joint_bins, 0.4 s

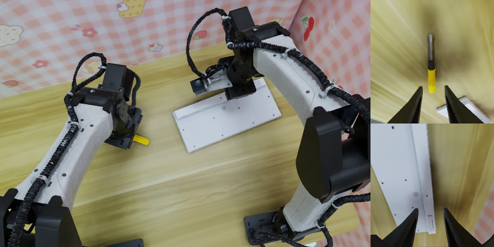R joints 7 114 84 -59 -8 -89, 369 -159 62, 0 15 -99, 99 11 2, 48. L joints -20 105 70 -55 0 -79, 304 120 50, -1 0 -100, 86 -51 -1, 41. Camera 141 0 758, 22 -4 -98, -19 -98 0

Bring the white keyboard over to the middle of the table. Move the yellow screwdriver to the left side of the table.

130 132 129 130 128 123 127 128 129 128 128 128 128 108
